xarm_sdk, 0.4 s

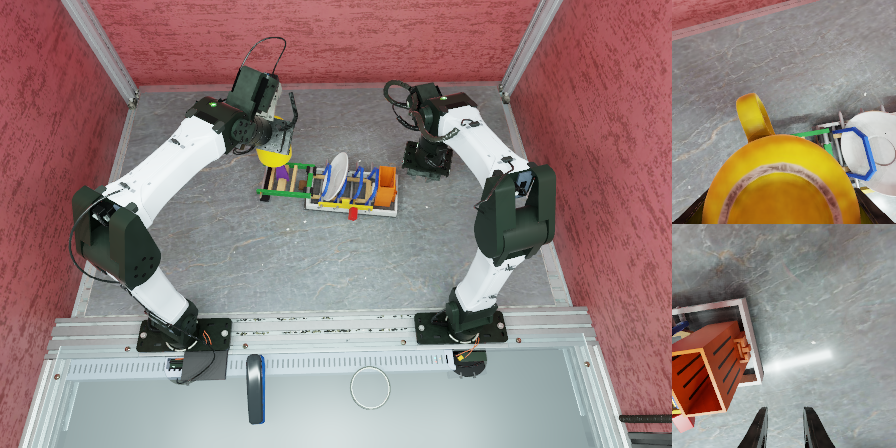R 327 -235 131, 10 -3 -100, -27 -96 0, 26. L 387 106 222, 58 -15 -80, -28 -96 -2, 81. Camera -195 -17 917, 46 -2 -89, -3 -100 0
right.set_servo_cartesian([327.2, -235.4, 131.1, 180.0, -5.7, -15.4])
right.set_gripper_position(219)
left.set_servo_cartesian([386.6, 106.5, 222.4, -178.4, -36.6, -17.1])
left.set_gripper_position(690)

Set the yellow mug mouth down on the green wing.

right.set_servo_cartesian([327.4, -235.7, 131.3, 180.1, -5.7, -15.3])
left.set_servo_cartesian([382.6, 99.7, 208.9, -179.7, -34.9, -17.8])
left.set_gripper_position(345)
